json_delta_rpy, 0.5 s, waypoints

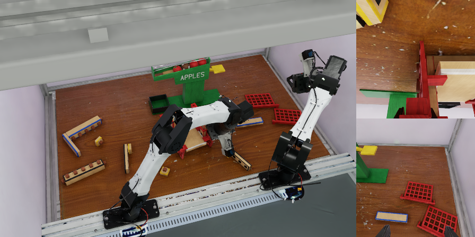R 219 -387 321, 86 1 -51, 1 -100 0, 57. L 219 -79 97, 48 7 -87, -18 98 -1, 22. Camera -598 311 1164, 65 -19 -74, -27 -96 1

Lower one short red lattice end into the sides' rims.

{"right": {"position": {"x": 39.3, "y": -11.6, "z": -94.1}, "rotation": {"roll": -11.2, "pitch": 28.1, "yaw": 12.8}, "grip": 0.50}, "left": {"position": {"x": -0.4, "y": 0.7, "z": -1.5}, "rotation": {"roll": 0.5, "pitch": 0.4, "yaw": -0.5}, "grip": 0.40}}
